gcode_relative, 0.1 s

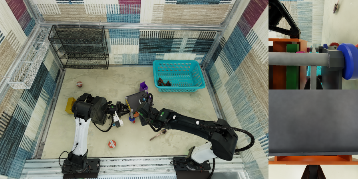R 247 -50 122, 54 20 -82, 34 -94 0, 11. L 306 32 78, -5 -100 0, -1 0 -100, 6. Camera -168 33 982, 57 -3 -82, -2 -100 1

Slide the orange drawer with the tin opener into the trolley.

T1 G91 G1 X-0.3 Y-0.4 Z0.1 A0.0 B0.0 C0.0 S0.0
T2 G91 G1 X0.0 Y0.0 Z0.0 A0.0 B0.0 C0.0 S0.0
